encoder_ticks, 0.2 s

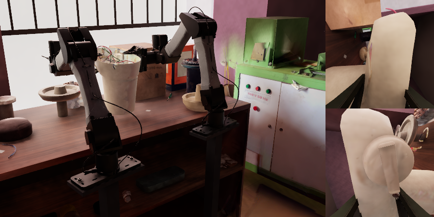R joints -9 106 59 40 -86 78, 413 -146 242, 23 97 -1, 9 -3 -100, 58. L joints -15 130 96 29 86 -79, 453 -41 242, -18 -98 -1, -10 1 99, 62. Camera -697 708 488, 68 -66 -32, -70 -72 0
1944,3258,2724,2508,1072,2938,58,1882,3527,3135,2382,3024,1149,62

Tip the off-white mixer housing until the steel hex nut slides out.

1974,3242,2717,2524,1073,2863,18,1847,3514,3139,2366,3022,1241,22
